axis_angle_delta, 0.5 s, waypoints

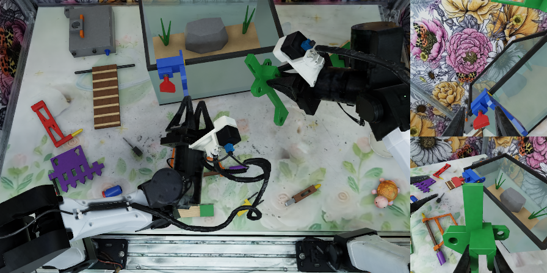R 323 -123 290, 42 74 -53, 89 -45 8, 23. L 282 37 255, 99 -7 14, 5 -70 -72, 36. Camera -1 3 844, 34 2 -94, 1 -100 -2

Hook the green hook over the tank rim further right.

right position: -0.6 5.7 7.6; rotation: 0.40 -0.69 0.61 27.3; gripper: 0.0
left position: -1.1 -2.4 3.6; rotation: -0.95 -0.08 -0.32 26.8; gripper: 3.7
